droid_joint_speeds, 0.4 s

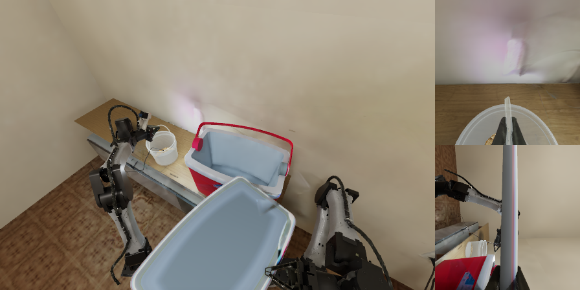R joints 156 27 39 -9 75 -92, -47 -110 360, 17 98 2, 2 -2 100, 15. L joints 17 120 102 -8 46 18, 586 368 242, 81 -50 -31, -51 -86 3, 5. Camera -100 -1 871, 67 4 -74, 4 -100 -2

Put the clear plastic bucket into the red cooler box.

[0.00, 0.00, 0.00, 0.00, 0.00, 0.00, 1.00, 0.02, -0.07, 0.15, -0.22, 0.05, -0.03, 1.00]
